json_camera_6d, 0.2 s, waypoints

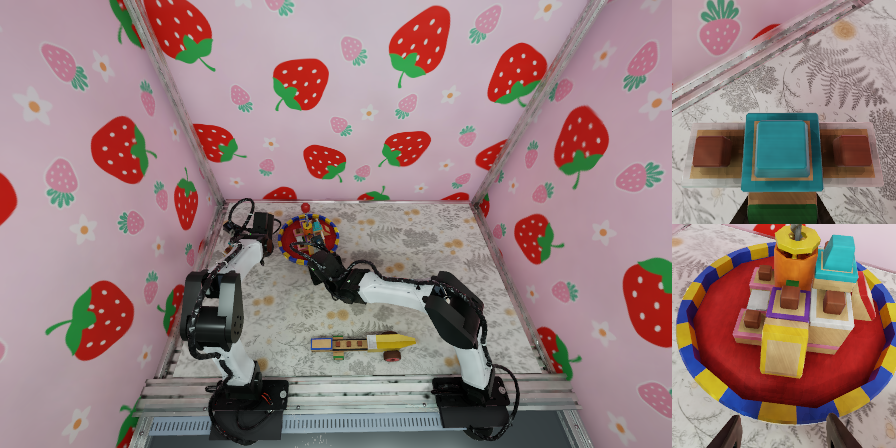R -56 118 902, -34 -26 90, 91 -34 24, 49. L -314 94 929, -58 15 80, 57 -63 53, 30. Camera 904, 2 -63 -78
{"right": {"position": [-0.056, 0.118, 0.902], "rotation": [-0.247, -0.902, -0.354, 0.909, -0.342, 0.238], "gripper": 0.049}, "left": {"position": [-0.314, 0.094, 0.929], "rotation": [-0.585, -0.760, -0.284, 0.567, -0.634, 0.526], "gripper": 0.030}}

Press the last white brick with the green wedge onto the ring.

{"right": {"position": [-0.056, 0.118, 0.902], "rotation": [-0.241, -0.903, -0.356, 0.913, -0.335, 0.234], "gripper": 0.050}, "left": {"position": [-0.297, 0.077, 0.889], "rotation": [-0.444, -0.893, 0.070, 0.796, -0.358, 0.489], "gripper": 0.000}}
